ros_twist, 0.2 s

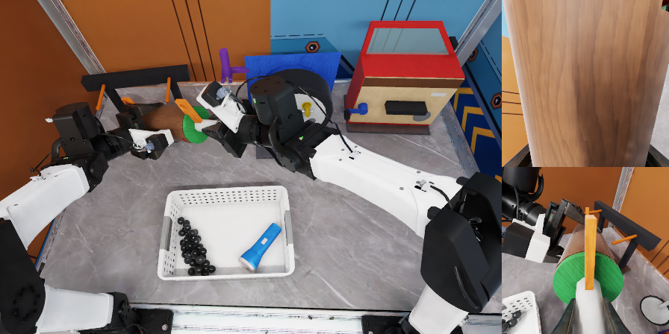R 376 117 241, 38 86 -34, 92 -38 9, 27. L 425 243 194, 71 -63 -32, -50 -13 -85, 83. Camera -5 -11 720, 50 7 -86, 3 -100 -6

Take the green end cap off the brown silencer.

right_twist: {linear: {x: -0.004, y: 0.003, z: 0.004}, angular: {x: -0.29, y: -0.66, z: 0.26}}
right_gripper: {position: 0.000}
left_twist: {linear: {x: 0.002, y: 0.001, z: 0.002}, angular: {x: 0.00, y: -0.01, z: 0.01}}
left_gripper: {position: 0.043}
